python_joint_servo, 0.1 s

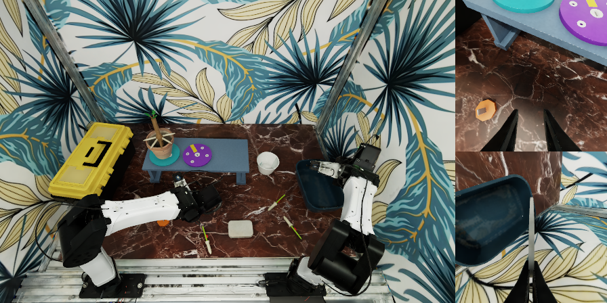R joints -33 79 66 -33 -11 -102, 345 -490 200, 65 -21 -73, 71 -19 68, 6. L joints -58 99 67 -48 -42 -81, 274 82 103, 63 24 -74, 42 -91 6, 35. Camera -115 -56 882, 62 -2 -78, -1 -100 2
right.servo_j([-0.580, 1.385, 1.144, -0.578, -0.184, -1.784])
right.gripper.move(0.006)
left.servo_j([-1.012, 1.724, 1.166, -0.844, -0.735, -1.410])
left.gripper.move(0.035)

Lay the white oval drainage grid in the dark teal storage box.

right.servo_j([-0.578, 1.413, 1.151, -0.581, -0.218, -1.798])
right.gripper.move(0.000)
left.servo_j([-1.052, 1.739, 1.089, -1.017, -0.788, -1.717])
